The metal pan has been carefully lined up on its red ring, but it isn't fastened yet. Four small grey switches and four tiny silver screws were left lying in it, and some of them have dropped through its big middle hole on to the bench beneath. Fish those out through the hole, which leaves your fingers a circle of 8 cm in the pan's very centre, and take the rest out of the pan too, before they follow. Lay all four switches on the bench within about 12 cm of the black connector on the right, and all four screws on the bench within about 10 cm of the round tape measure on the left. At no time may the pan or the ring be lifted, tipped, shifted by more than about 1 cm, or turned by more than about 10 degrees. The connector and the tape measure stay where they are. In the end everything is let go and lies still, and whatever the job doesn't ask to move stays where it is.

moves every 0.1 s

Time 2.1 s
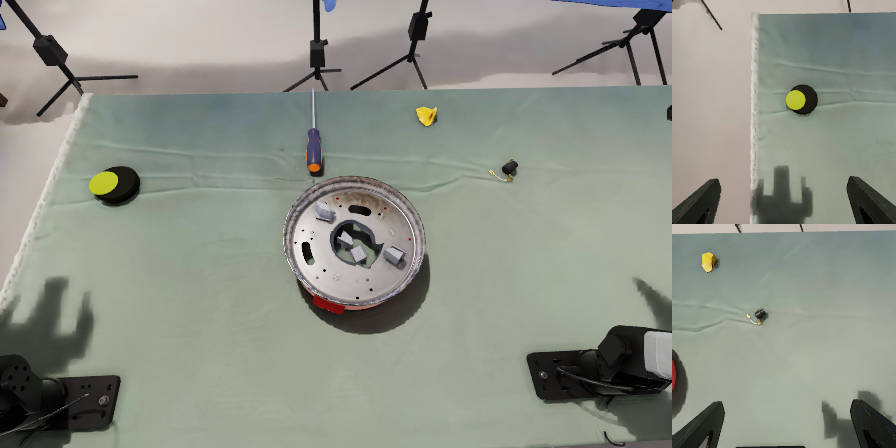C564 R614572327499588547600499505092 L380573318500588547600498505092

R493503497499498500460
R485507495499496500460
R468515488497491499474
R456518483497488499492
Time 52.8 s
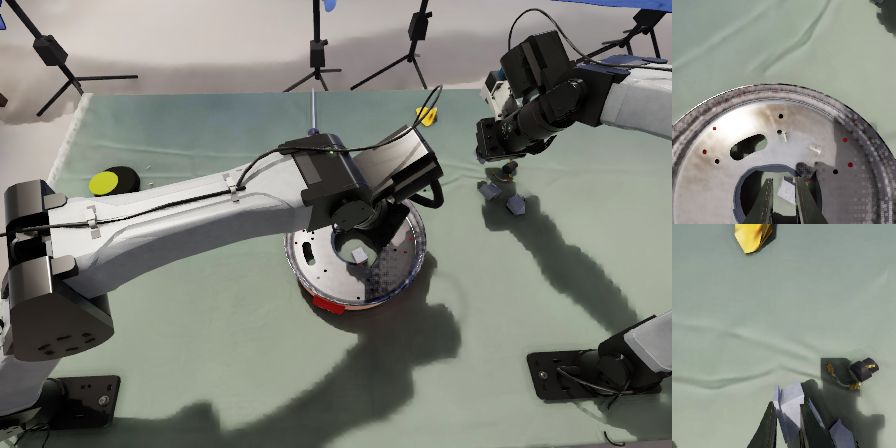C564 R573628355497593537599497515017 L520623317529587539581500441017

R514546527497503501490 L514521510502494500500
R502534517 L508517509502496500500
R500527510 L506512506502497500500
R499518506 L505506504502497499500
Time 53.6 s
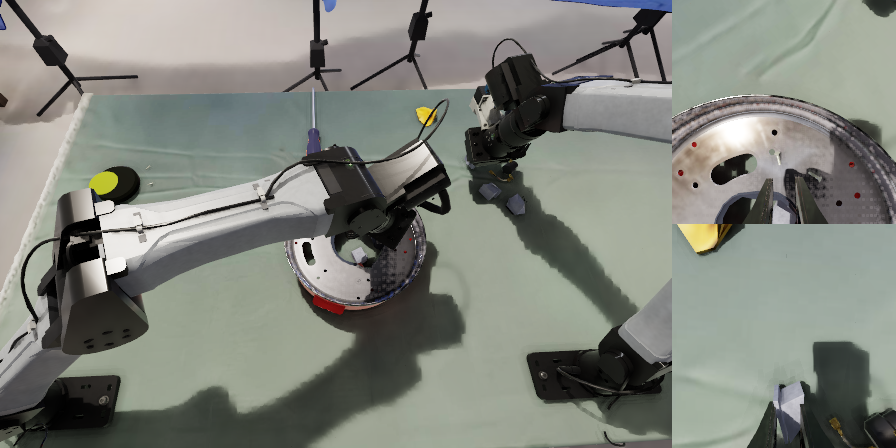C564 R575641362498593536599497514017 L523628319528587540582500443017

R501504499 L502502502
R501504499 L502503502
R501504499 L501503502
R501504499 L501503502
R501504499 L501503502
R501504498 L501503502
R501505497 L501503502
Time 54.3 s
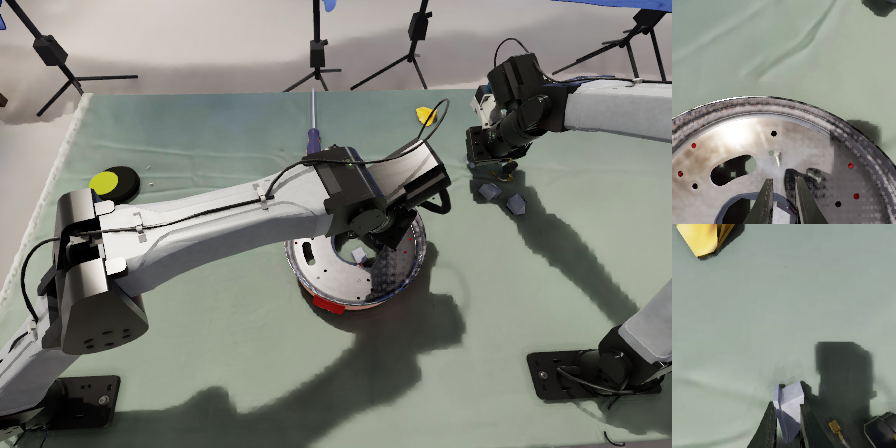C564 R575641362496593536599499514017 L523628319528587541582500443017

R500504497 L501503502
R500503498 L501503502
R501502499 L501503502
R501502499 L501503501
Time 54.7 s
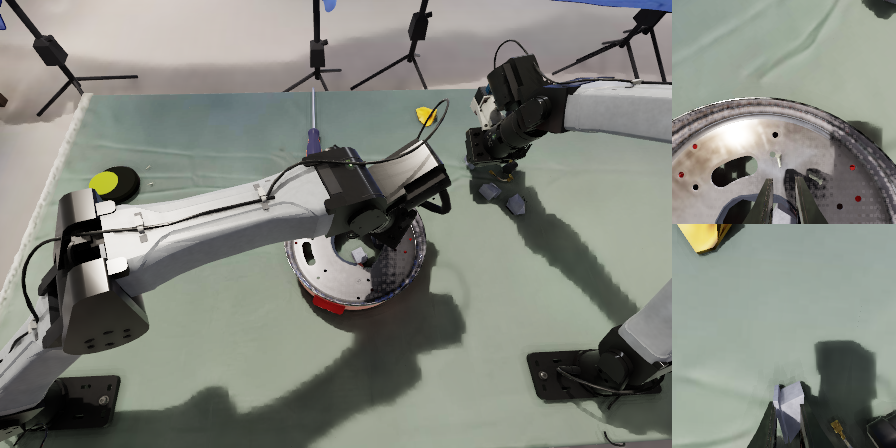C564 R575642362496593535599499514017 L523628320527587541583501444017

R501502499 L501502500
R501502499
R501502499
R501502499 L501502499
L501502499
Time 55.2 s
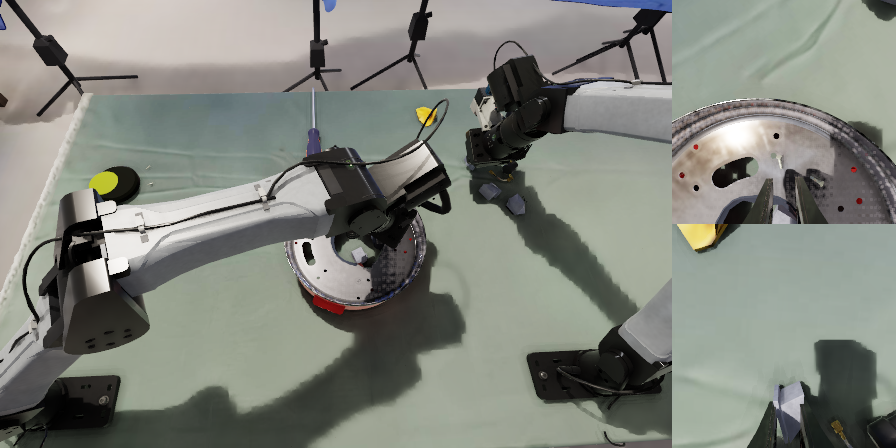C564 R575642362496594535599499514017 L523628320527587542583501444017

L501502499
L500502499
L501502499
L501502499
L501502499
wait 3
R500500500500500500516 L503503505501500499500
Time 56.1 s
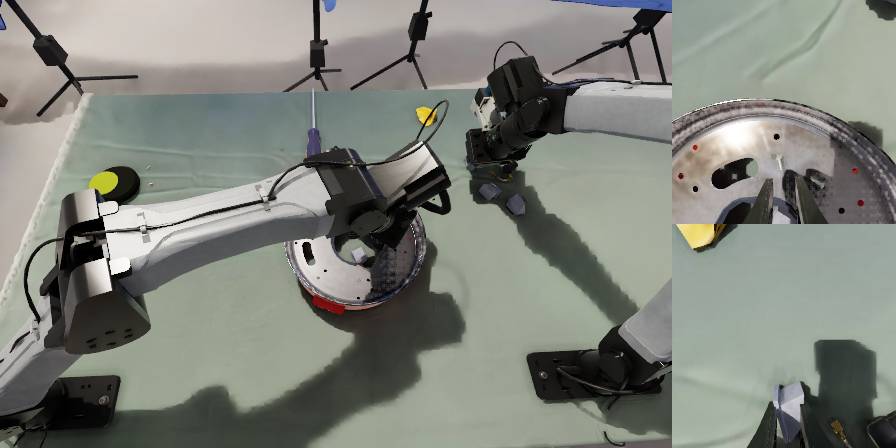C564 R575642362496594535599499514017 L523629320527587542583501445017

R500500500500500500516 L505505512502500497500
R500500500500500500513 L505509513
L500513513
L497514509500500502500
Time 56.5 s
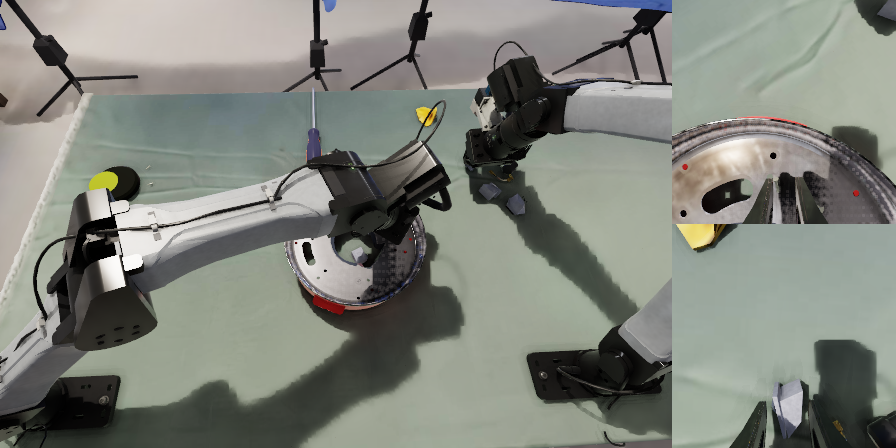C564 R575642362496594535599499514032 L525631323530585544584499446017

L497513505500501503500
L498508502
L498503502
L498502502
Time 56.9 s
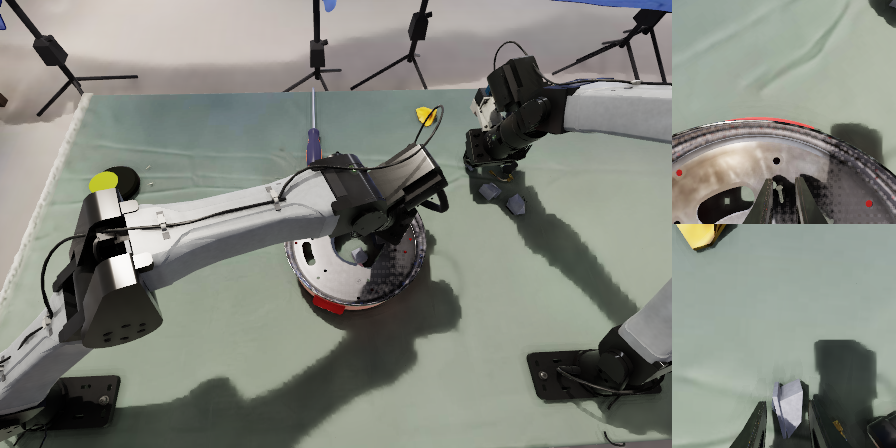C564 R575642362496594535599499514032 L525633324529585544584500446017

L498502502
L498502501
L498502501
L498502502
L498502501
L498502501
L498502501
L498502501
L498502501
L498502501
L498502501
L498502501
L498502501
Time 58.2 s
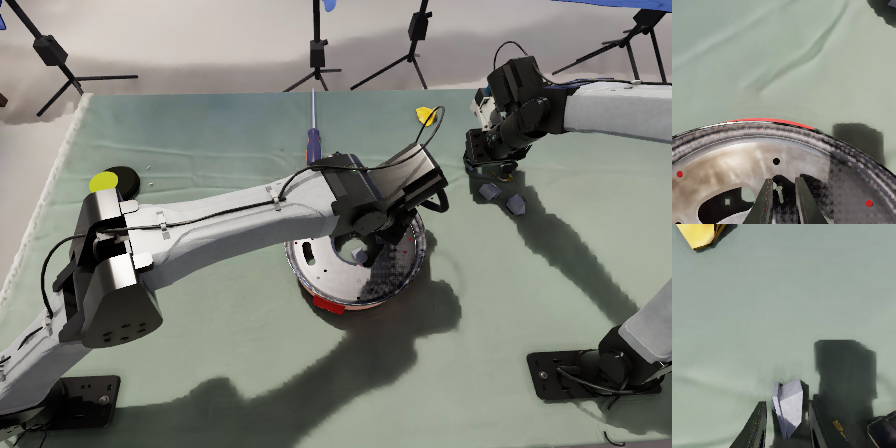C564 R575642362496594535599499514032 L525633324529585544583500445017

L498502501
L498502501
L498502501
L498502501
